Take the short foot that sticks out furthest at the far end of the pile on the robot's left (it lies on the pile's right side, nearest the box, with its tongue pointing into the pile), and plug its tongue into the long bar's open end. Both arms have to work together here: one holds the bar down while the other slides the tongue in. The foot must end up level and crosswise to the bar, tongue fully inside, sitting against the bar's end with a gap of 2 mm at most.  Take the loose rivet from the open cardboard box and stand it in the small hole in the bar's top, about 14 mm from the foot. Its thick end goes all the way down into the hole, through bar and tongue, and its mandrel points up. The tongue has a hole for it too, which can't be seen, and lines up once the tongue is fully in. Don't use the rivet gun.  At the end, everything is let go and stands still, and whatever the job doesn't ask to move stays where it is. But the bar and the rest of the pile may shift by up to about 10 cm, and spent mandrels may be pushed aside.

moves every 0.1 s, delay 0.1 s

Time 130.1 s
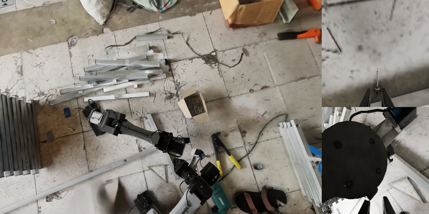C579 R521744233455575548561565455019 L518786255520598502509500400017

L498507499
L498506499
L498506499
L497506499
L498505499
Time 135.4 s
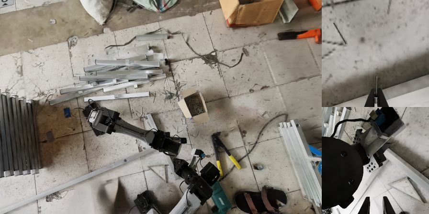C579 R521744233455575548561565455019 L514781256526597501504500400006

L500469488491517474495
L504470486490518472495
L508468484490518470495
L510466483489518469495
L512465483489518468495
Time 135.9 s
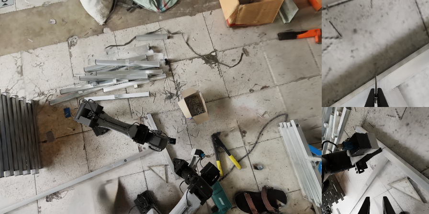C579 R521744233455575548561565455019 L507780256542590490486495401006

L512465483489518468495
L513464484489518467495
L513462484489519467495
R497505503 L514460486488519466495
R494511507500499501500 L516458488488518465495
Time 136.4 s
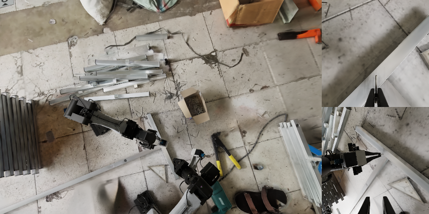C579 R521744233455575548561565455019 L503781252561574470463493407006

R489522513498498502500 L516457488489517466495
R483532518497498503500 L516456487490517468495
R483533518497498503500 L516457488491514472495
R487533517497500503500 L514462490493511477495
R491530516497501502500 L511470492495509482495
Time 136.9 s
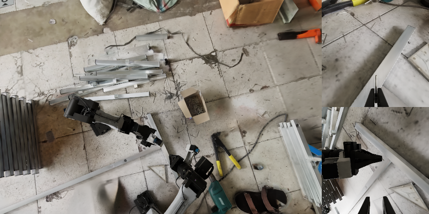C579 R516750238453575546563565457019 L504777251571553454448496415006

R492530515496501503500 L509475494496507486495
R493528513496500503500 L508478496496506488495
R494526510496501503500 L507480497497505489495
R495523507496501502500 L506481497497504490495
R494521505496500502500 L505482498497503492495
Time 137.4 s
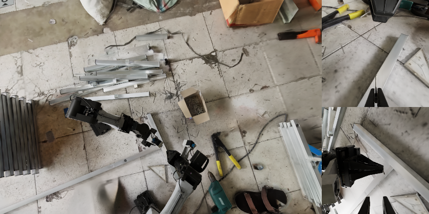C579 R513756243453575546562566457019 L506774249573545448443498418006

R495521505495500502500 L506482498497503493495
R494522504495500503500 L506483499498502493495
R494522503495500503500 L505485499498502494495
R494521502495500503500 L504488498499501495495
R495518501495500502500 L503491499499501497495
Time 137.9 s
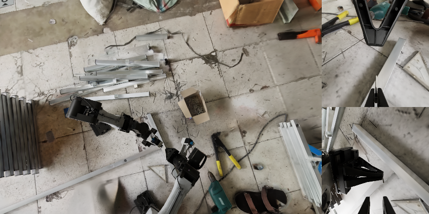C579 R512759245452575545562566457019 L506772249573541446441499419006

R496517500495500502500 L502493500
R497516498495501502500 L502494500
R497515497495501503500 L502495500
R497515497495500503500 L502495499
R497515497495500503500 L502495500
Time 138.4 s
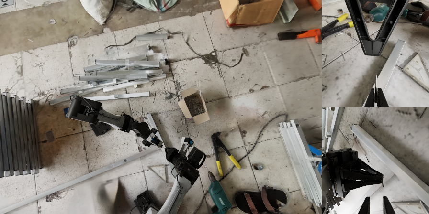C579 R512760246452575545562565457019 L507771249573540445440500420006

R497513497496500502500 L501496500
R497508498
R499502500
L499503500
L499503500
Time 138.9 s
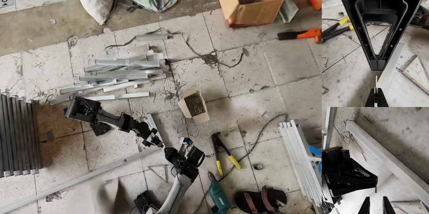C579 R511763245451576542561565454019 L507769249574538445440501420006

L499503500
L499503500
L500502500
L500502500
hold
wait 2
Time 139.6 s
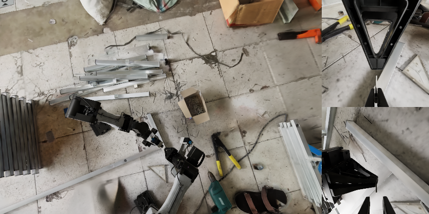C579 R511763245451576542561565455019 L507770249574539445440500420006

R499501501502502499500
R499502502505504497500
R496505503509508495500
R495502505513510493500
R499495508513509492500
R503493512511507493500
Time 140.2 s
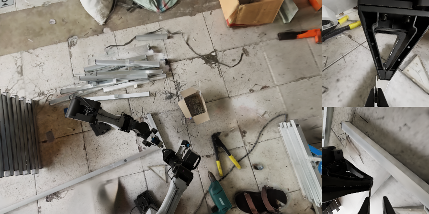C579 R508768244455575548559565453019 L507770249574539445440500420006

R504496513509505495500
R501500510507504496500
R499498507506503497500
R500496507505502497500
R500495507505501497500
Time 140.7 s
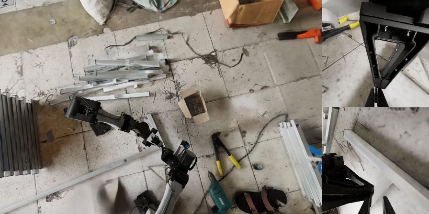C579 R508770246461574554559566453019 L507770249574540445441500420006

R499495505504501497496
R499495504504500497500
R499495503504500498500 L500498499
R500495502504500498500 L500498499
R499495501503500498500 L500498499
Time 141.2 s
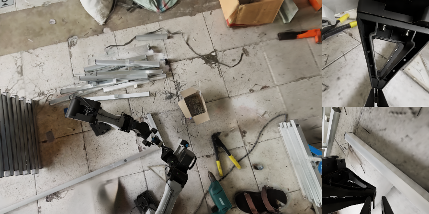C579 R508770248462574556559566454015 L507771249574541446441500419006

R499495501503500498500 L500497499
R499495501503500498495 L500498498
R499496501502500499495
R500498500
hold
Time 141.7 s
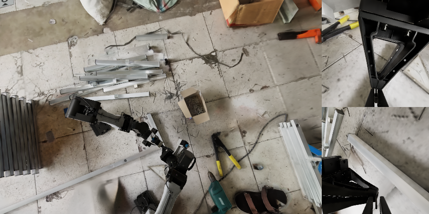C579 R508768248463573558560566455011 L507770249574539446441500419006

hold
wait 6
R500500500500500500489
R500500500500500500489
hold
hold
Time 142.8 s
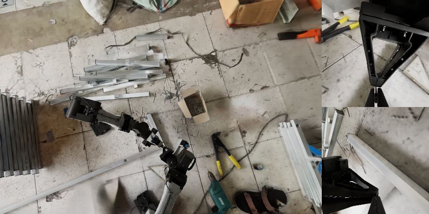C579 R508768248464573558561566455001 L507770249574539445440500420006

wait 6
L500501501500500500517
L500501501500500500517
L499501501500500500513
L499502500
L498504501
L498504501
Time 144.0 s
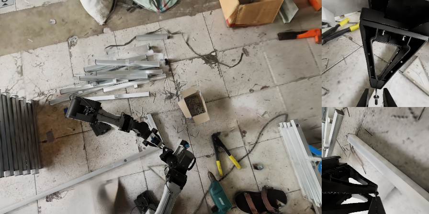C579 R508768248464573558560566455001 L507769249574538445440501420021

L495502503
L492500505
R499501500498500498499 L485499512501503502500
R498501500496500496499 L480496518501505501500
R497503500492500491499 L475500523502512500500
R499504500488501486499 L470508522503519501500
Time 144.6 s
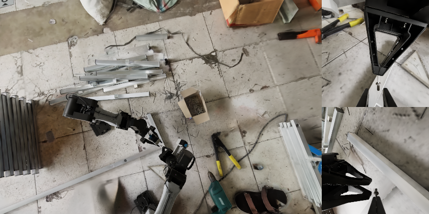C579 R506769248464574556562564455001 L503770253573539444439500421021

R501502501486502481499 L468515520504524503500
R505502501485503480499 L467516514503525503500
R508504498486505483499 L470511506502523502500
R509507497485506482499 L475506501501520501500
R508510496482506480499 L480504501501517501500
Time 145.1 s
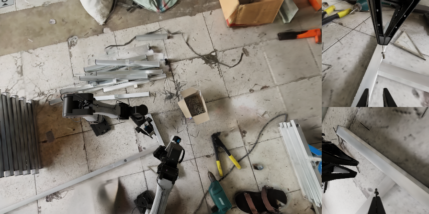C579 R503769249477586546574546451001 L494775263559543432424500435022

R506510497481505478499 L487501500500512500500
R507508497480505477499 L492501499500508501500
R510508495481506477499 L494501497499505501500
R511507494482506477499 L497499499499503501500
R511507492486506482499 L499498499
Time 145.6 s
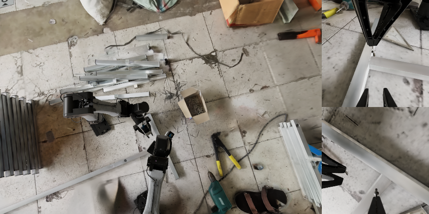C579 R500771250497596528581518445001 L490776263551544426418501443022

R511506493489506486499
R511505494493505490499
R510504497495504492499
R507504498497503494499
R506505499497503495499
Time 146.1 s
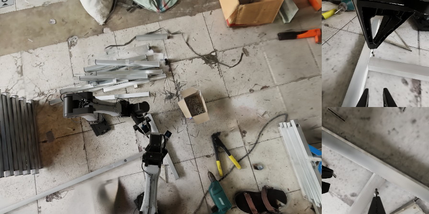C579 R501773248508598520581505442001 L490775262550543425417500445022

R505507499497503495499
R505508499497503495499
R505508499497502495499
R506507499497502496499
R507507498497502496499
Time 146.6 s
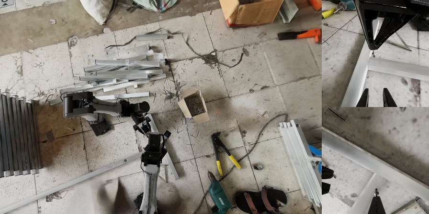C579 R500774249509598520581504442001 L490776262550543425417499445022

R507507498497502496499
R507507498497502496499
R507507498497502496499
R506505498498502496499
R504502499499502497499
R503500499
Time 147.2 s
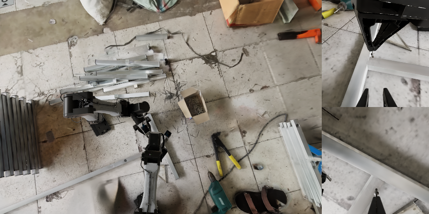C579 R501775248512598517580501441001 L490776262550543425417499445022

hold
hold
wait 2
R498501500
R498502500
R497504500
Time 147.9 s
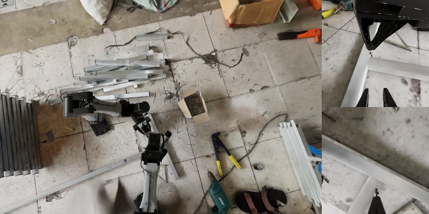C579 R502775248513598517580499440001 L490776262550543425417499445022

R497506500
R497506501
R498506501
R498505501
R498504501
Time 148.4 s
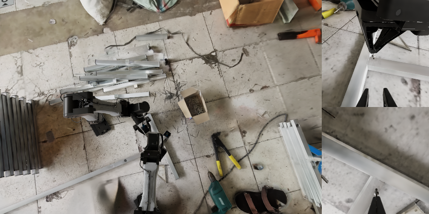C579 R501777248513598517580499440001 L490776262550543425417499445022

R499503501
R500502501
hold
hold
hold
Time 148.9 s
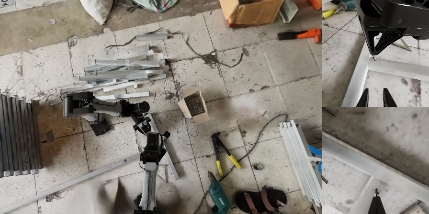C579 R500778248513598517580500440001 L490776262550543425417500445022

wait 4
R500501500
R500502500
R500503500
R500503500
R500503500
R500502500
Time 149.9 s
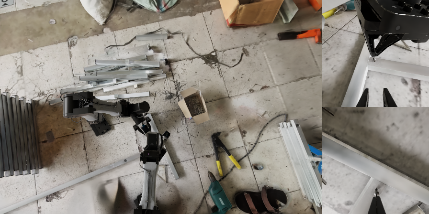C579 R500779248513598517580499440001 L490776262550543425417500445022

R500503501
R500504501
R500505501
R500505501
R500504501
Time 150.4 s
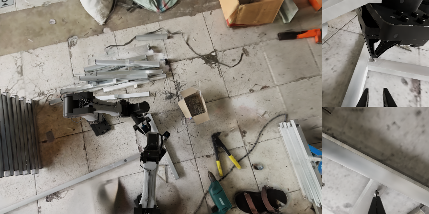C579 R500781248513598517580499440001 L490776262550543425417500445022

R500504501
R500502501
hold
hold
hold
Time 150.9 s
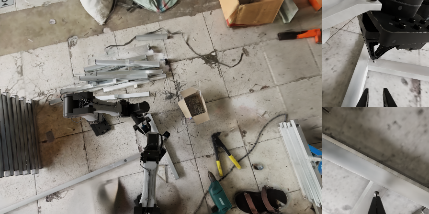C579 R500782248513598517580499440001 L490776262550543425417500445022

R500500501500500500523
R500500501500500500523
R500500501500500500516
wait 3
R500495500 L499498502
R500491500 L498496504
R500480500 L495492507
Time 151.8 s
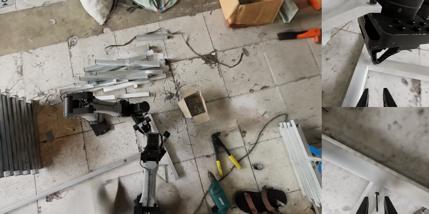C579 R500782248513598517580499440023 L490775263550543425417500444022

R500471501 L491488508
R500471502 L491487505
R500471499 L490487503499503500500
R500473496 L489490501499504501500
R500471497 L489491501499504501500
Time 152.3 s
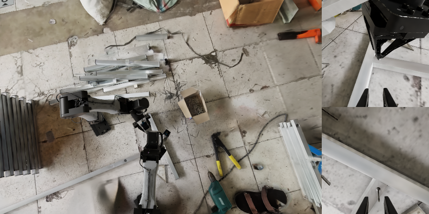C579 R500777249513598516580499440023 L490773267552544427418500442022

R500472498 L489490500498503500500
R500474498 L490491499498503500500
R500478497 L491492498498503500500
R500479497 L492492498498503500500
R500478498 L492491498499503499500
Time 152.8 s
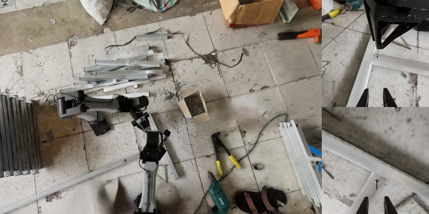C579 R500772248513598514580498440023 L488771268551545426418499443022

R500477499 L493490499499503499500
R500478500503500500500 L493490499498503499500
R500481499503500500500 L494492498498503499500
R500484499 L493493497498503499500
R500485499 L494494496498503499500
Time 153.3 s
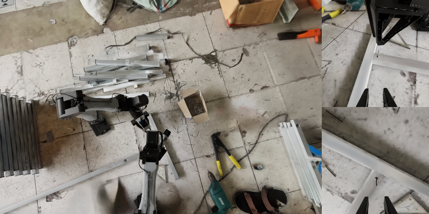C579 R500770248513598514580498440023 L488770269551545426418499443022

R500485500503500500500 L494493496498502499500
R500485500503500500500 L495493496
R500487500503500500500 L495493496
R500492500 L495495496
R500498499 L496499497
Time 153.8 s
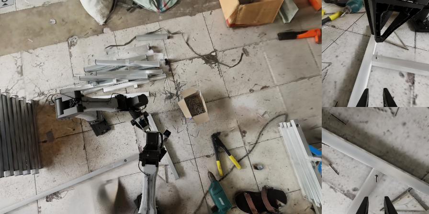C579 R500766248513598517580499440023 L487769269551544426417500444022

L497501498
L497502499
L498502499
L498502499
L499502500
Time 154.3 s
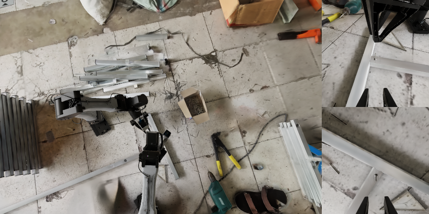C579 R500766248513598517580499440023 L487768268550543425417499445022

L499502500
hold
hold
hold
hold
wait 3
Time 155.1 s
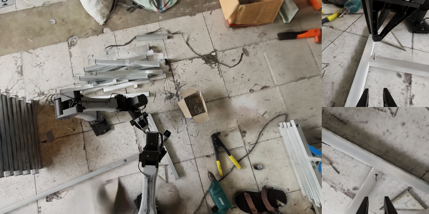C579 R500766248513598517580500440023 L487769268550543425417499445022

hold
hold
hold
hold
hold
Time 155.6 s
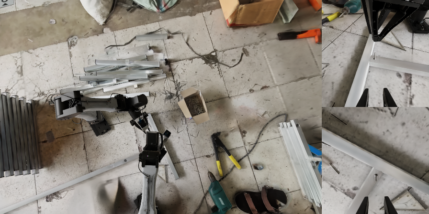C579 R500766248513598517580500440023 L487769268550543425417499445022

hold
hold
hold
hold
hold
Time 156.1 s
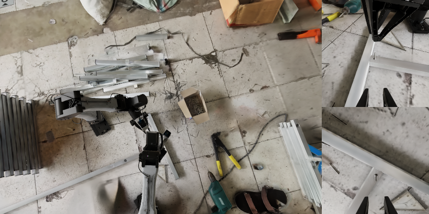C579 R500766248513598517580499440023 L487769268550543425417499445022

done
